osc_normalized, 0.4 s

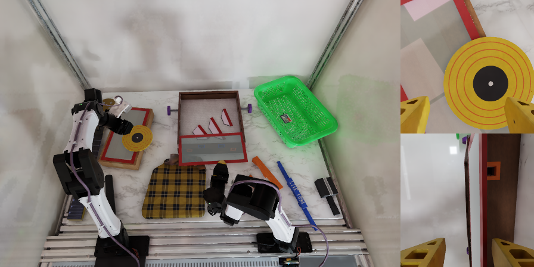R 294 -83 82, 98 -20 -5, -4 3 -100, 39. L 464 332 147, 37 -31 -87, -57 -82 6, 60. Camera -104 1 986, 52 0 -85, -2 -100 -1

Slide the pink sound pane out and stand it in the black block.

[-0.001, -0.001, 0.003, 0.001, -0.003, 0.000, 0.15, 0.000, 0.000, 0.000, 0.000, 0.000, 0.000, -0.30]
